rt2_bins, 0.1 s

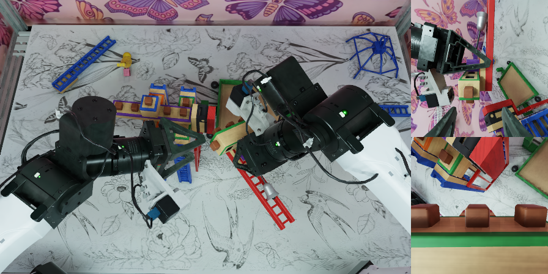R 227 -68 256, 6 45 -89, 53 -77 -36, 31. L 230 25 297, 25 -89 -38, -18 34 -92, 55. Camera 3 2 866, 40 0 -92, 0 -100 0

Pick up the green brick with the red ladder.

0 128 128 128 128 128 128 255 128 128 128 128 127 128 103
